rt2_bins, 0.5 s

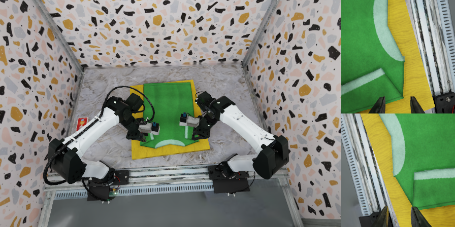R 147 -129 159, -17 41 -90, 92 -27 -29, 28. L 153 108 160, -19 -39 -90, -97 19 13, 31. Camera -172 8 960, 49 -3 -87, -6 -100 1

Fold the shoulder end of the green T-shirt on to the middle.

0 126 132 105 134 107 179 177 122 122 105 127 125 125 169
